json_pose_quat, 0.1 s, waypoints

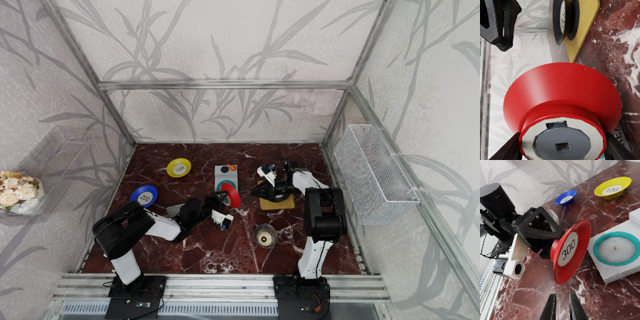R 329 -135 143, -2 96 -29, 89 -12 -45, 15. L 324 -5 94, 68 -68 -28, -20 19 -96, 72. Camera -107 -85 905, 63 1 -78, 1 -100 -1
{"right": {"position": [0.329, -0.135, 0.143], "rotation": [0.513, -0.684, -0.420, -0.303], "gripper": 0.015}, "left": {"position": [0.324, -0.005, 0.094], "rotation": [0.227, -0.306, 0.738, -0.557], "gripper": 0.072}}

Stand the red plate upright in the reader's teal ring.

{"right": {"position": [0.326, -0.134, 0.144], "rotation": [0.520, -0.684, -0.416, -0.299]}, "left": {"position": [0.324, -0.007, 0.108], "rotation": [0.244, -0.298, 0.713, -0.585], "gripper": 0.062}}
